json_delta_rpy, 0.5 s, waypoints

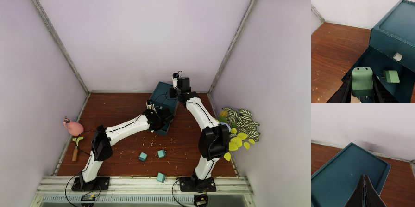R 522 -182 272, 81 19 -56, 24 -97 1, 0. L 355 -25 200, 73 24 -64, 29 -96 -3, 40. Camera -113 -58 898, 63 0 -77, 1 -100 1

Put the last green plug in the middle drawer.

{"right": {"position": {"x": -0.2, "y": 0.3, "z": -0.1}, "rotation": {"roll": 0.1, "pitch": 0.1, "yaw": 0.2}}, "left": {"position": {"x": 32.2, "y": -20.0, "z": -27.2}, "rotation": {"roll": -1.2, "pitch": -1.7, "yaw": 6.5}, "grip": 0.01}}
